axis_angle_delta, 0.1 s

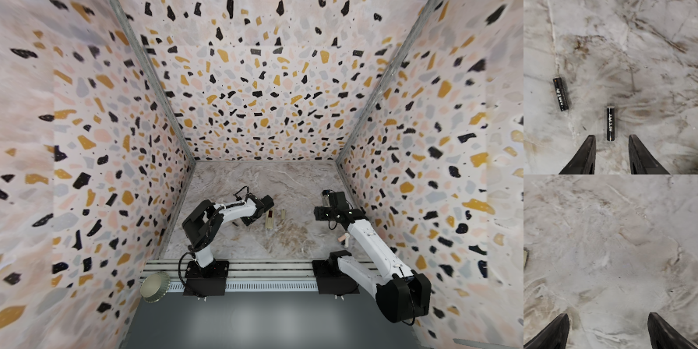R 241 -275 131, 52 5 -85, 6 -100 -2, 70. L 246 124 66, 30 29 -91, 67 -74 -1, 29. Camera -139 49 877, 66 -1 -75, -1 -100 0

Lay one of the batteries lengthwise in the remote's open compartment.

right position: 0.8 -0.3 0.0; rotation: -0.46 -0.89 0.00 2.2; gripper: 7.0
left position: 0.0 0.0 0.0; gripper: 2.8
